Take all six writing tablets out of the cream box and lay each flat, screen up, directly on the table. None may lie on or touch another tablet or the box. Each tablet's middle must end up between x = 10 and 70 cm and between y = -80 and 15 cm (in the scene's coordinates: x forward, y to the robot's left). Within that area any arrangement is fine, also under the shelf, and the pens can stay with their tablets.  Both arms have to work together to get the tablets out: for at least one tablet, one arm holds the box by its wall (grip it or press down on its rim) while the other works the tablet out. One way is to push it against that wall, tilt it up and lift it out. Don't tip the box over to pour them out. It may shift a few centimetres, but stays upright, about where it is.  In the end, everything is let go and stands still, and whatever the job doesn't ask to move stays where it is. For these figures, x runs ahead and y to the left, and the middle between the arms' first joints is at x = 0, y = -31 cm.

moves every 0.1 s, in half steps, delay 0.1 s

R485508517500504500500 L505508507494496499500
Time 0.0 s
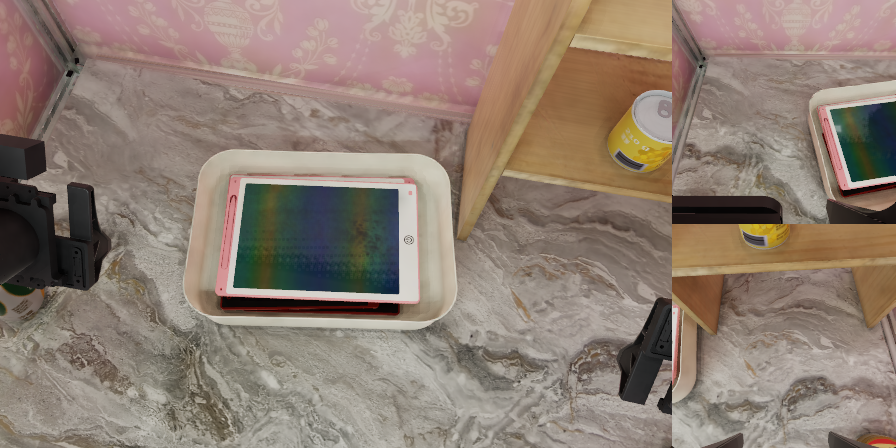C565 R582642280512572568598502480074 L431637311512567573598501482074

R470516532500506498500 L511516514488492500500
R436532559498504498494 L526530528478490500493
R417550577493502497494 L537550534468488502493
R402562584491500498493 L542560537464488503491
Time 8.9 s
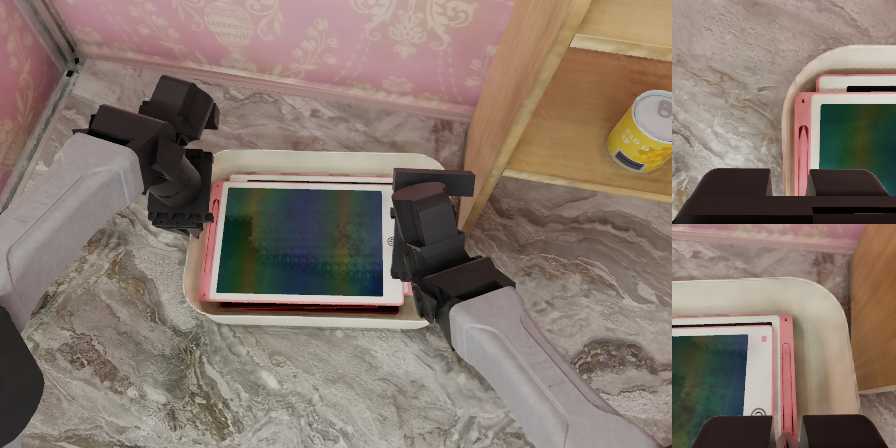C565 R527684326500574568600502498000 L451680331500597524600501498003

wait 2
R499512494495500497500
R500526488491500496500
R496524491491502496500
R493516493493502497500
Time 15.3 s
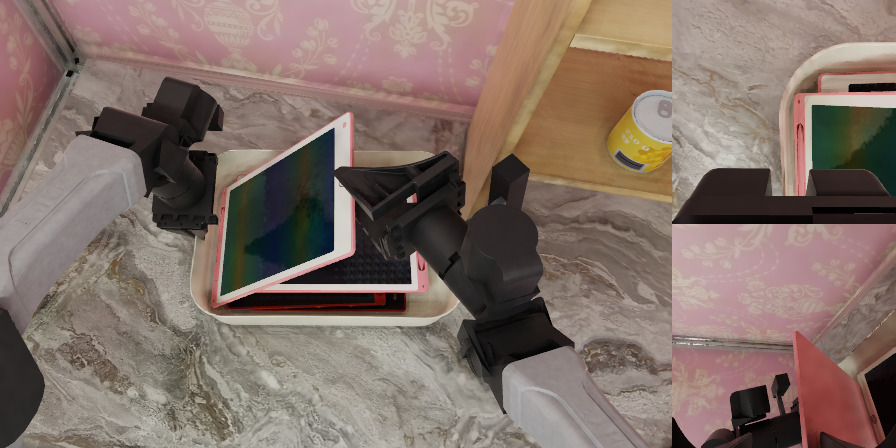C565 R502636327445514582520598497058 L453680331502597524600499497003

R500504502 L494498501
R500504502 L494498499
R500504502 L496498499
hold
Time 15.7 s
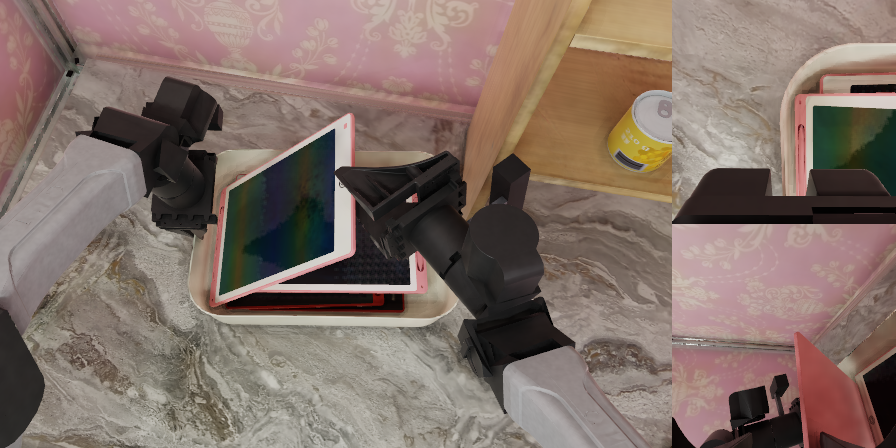C565 R502636327445514583520598497058 L453680331501597524600500497003

hold
hold
R489530506502502477492
R482558512506504456492
R476566513508502444491
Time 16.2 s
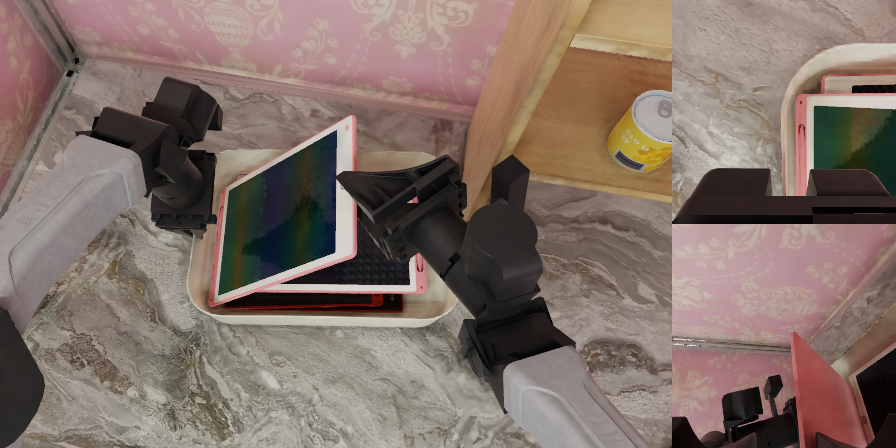C565 R503639327447519583526596495050 L452680331500597525600500497003

R466560513509498439492
R467548508506494444491
R479542506505494450495
R485528507503494465488
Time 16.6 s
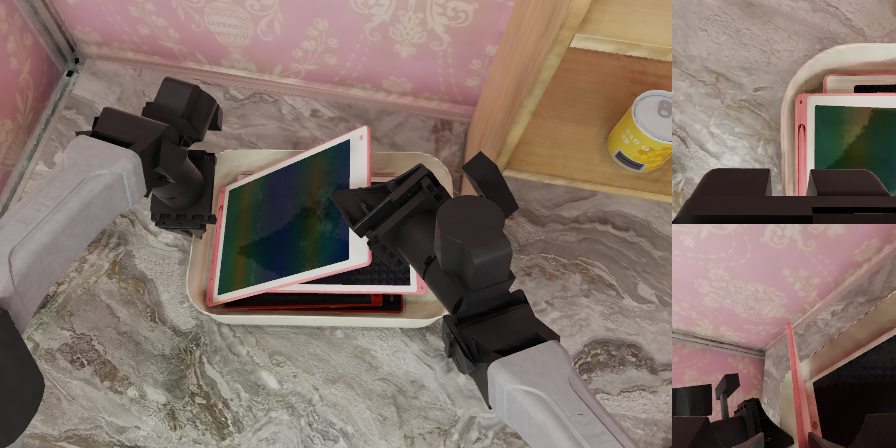C565 R502648327456533583553585494036 L452680331500597525600501497003

R483520507502496477492
R477512508502496489487
R475510507501496496491
R475510507500496498481
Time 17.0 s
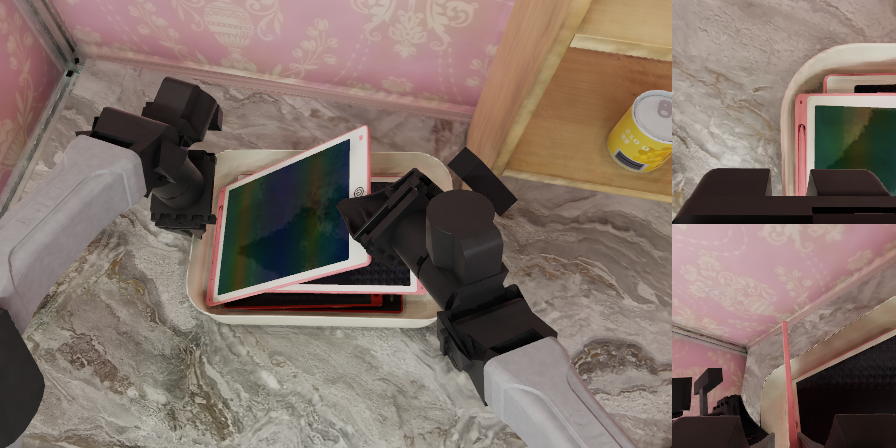C565 R503649327459538583562578495019 L452680331500597525600501497003

R475510507500496500486
R475510507500496500495
R474510505498496500496
R476512503 L504500501
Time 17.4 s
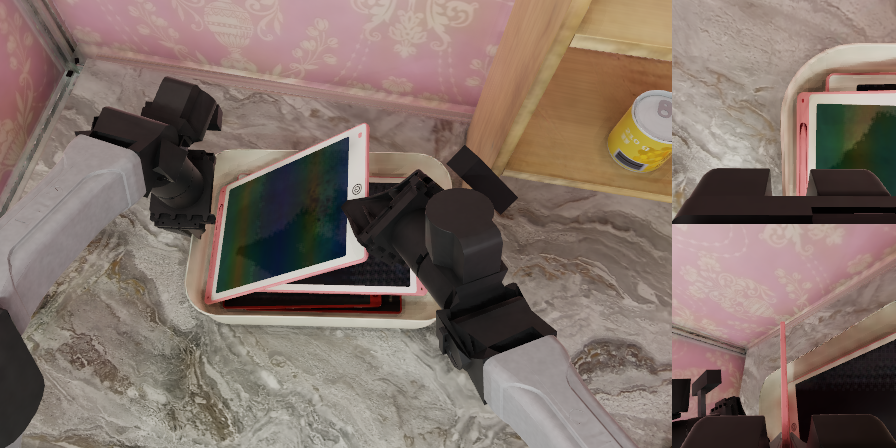C565 R503649328460538583563577496004 L452680331500597525600501497003

R482490499501498504496 L508500498
R491466496505500505496 L510500498
R518436486506514509496 L512500498
R541408480505526513496 L512500498
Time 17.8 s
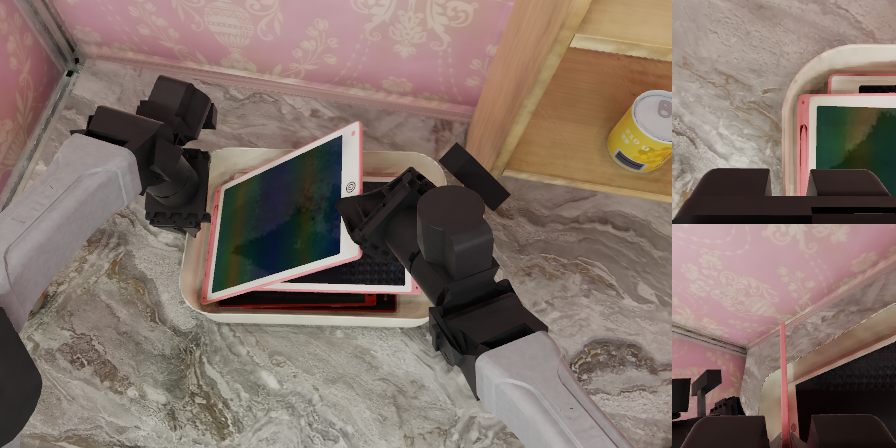C565 R502650328459538583563577496004 L450680331498597525600502498003

R567378444507538515496 L512500498
R594352417512548518496 L512500498
R605348390516552519496 L510500498
R605360380518554519496 L510500498
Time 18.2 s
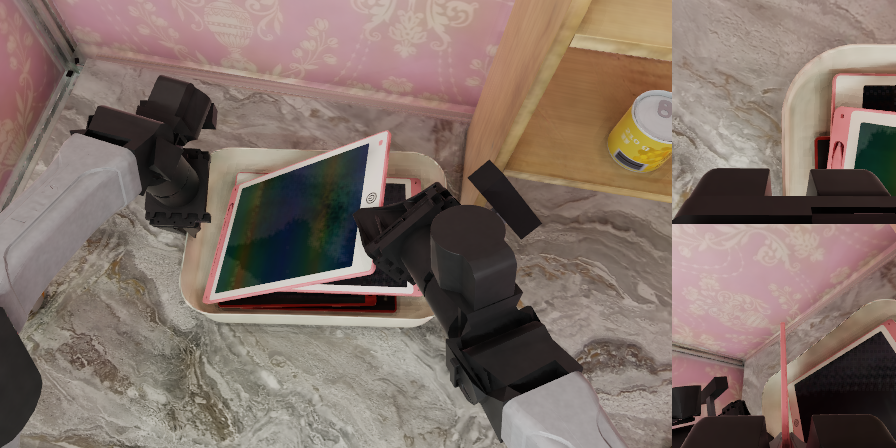C565 R509640319471539588560578485004 L450680331498597525600502498003

R605388370514556520496 L510500498
R607414367512556518496 L510500498
R613430368514560518496 L510500498
R619436369516562517496 L510500498
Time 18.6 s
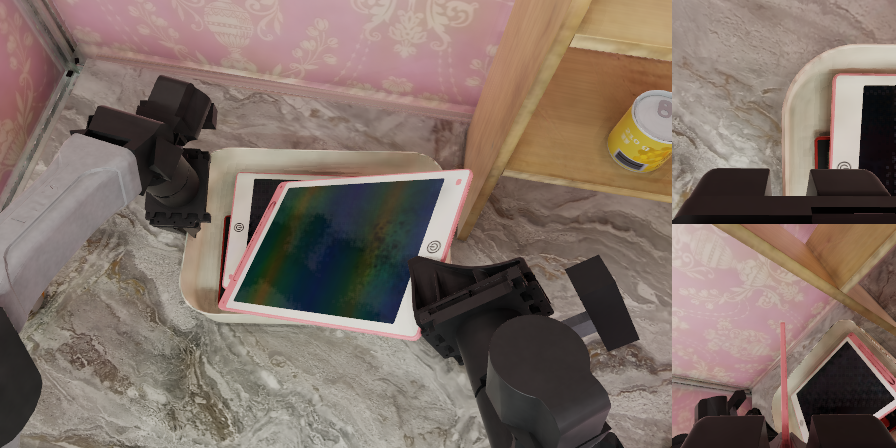C565 R521625297491535593553581475004 L450680331498597525600502498003

R626442372518566519496 L510500498
R633446377520568521496 L508500498
R639458386523570524496 L506500499
R642468393525572524496
